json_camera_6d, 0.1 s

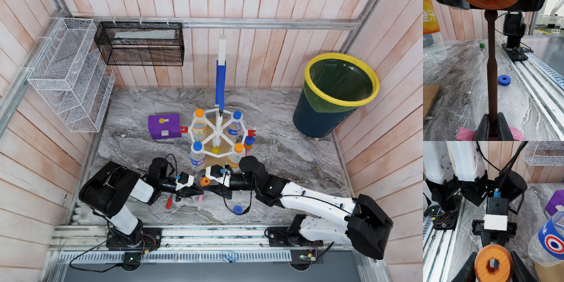R -20 143 800, -94 8 35, 10 -88 47, 33. L -42 194 892, 98 21 6, -15 85 -51, 8. Camera 947, 1 -50 -86
{"right": {"position": [-0.020, 0.143, 0.800], "rotation": [-0.339, -0.472, -0.814, 0.102, -0.879, 0.467], "gripper": 0.033}, "left": {"position": [-0.042, 0.194, 0.892], "rotation": [0.156, -0.489, -0.858, -0.153, 0.847, -0.510], "gripper": 0.008}}

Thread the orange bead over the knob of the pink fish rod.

{"right": {"position": [-0.015, 0.163, 0.829], "rotation": [-0.402, -0.496, -0.770, 0.115, -0.861, 0.495], "gripper": 0.000}, "left": {"position": [-0.042, 0.193, 0.889], "rotation": [0.147, -0.479, -0.865, -0.166, 0.851, -0.499], "gripper": 0.000}}
